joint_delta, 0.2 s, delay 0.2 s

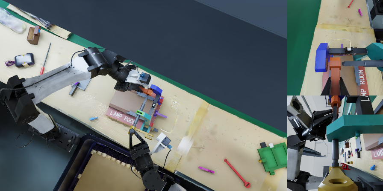R joints 84 103 40 63 35 90, 140 59 185, 65 76 0, -1 1 -100, 20. L joints -29 96 81 -48 37 48, 301 107 188, 4 -70 -72, -100 -7 1, 14. Camera 64 -26 1053, 24 12 -96, 45 -89 0

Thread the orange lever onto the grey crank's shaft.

R497509507507502494480 L503504507497499499486
